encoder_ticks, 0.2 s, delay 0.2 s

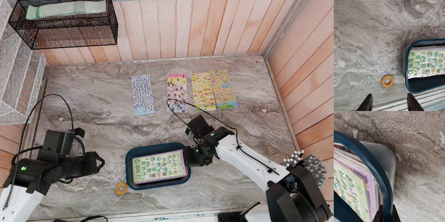R joints 28 92 53 -46 -24 24, 216 -112 60, -11 40 -91, 7 -91 -41, 9. L joints -15 64 55 -62 15 -23, 215 202 163, 24 -33 -91, 5 -94 35, 42. Camera 55 -32 861, 43 -2 -90, -7 -100 -1
2366,3093,2656,1528,1779,2324,9,1876,2775,2673,1347,2215,1789,42

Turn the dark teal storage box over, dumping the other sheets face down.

2294,3111,2714,1481,1817,2221,0,1987,2998,2769,1468,2515,2009,67
